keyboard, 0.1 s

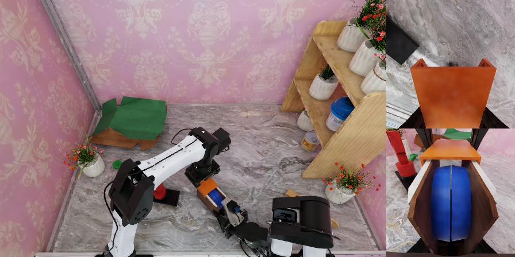R 97 846 295, -60 28 75, 78 0 63, 44. L 30 777 378, 0 100 0, 79 1 61, 62. Camera 891, 0 78 62, 100 0 0

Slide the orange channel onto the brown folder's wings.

R> x5 L> d1 s2 x11
